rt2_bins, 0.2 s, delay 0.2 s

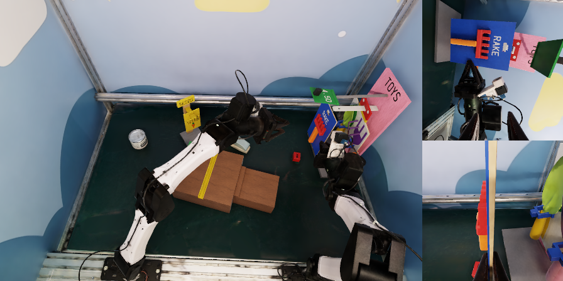R 418 -359 193, 97 5 -24, 4 -100 -5, 4. L 398 -184 319, 24 -92 -30, 23 -25 94, 33. Camera -100 17 963, 56 4 -83, 4 -100 -1

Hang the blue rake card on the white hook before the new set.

0 128 129 128 128 127 128 255 128 128 128 128 128 128 169
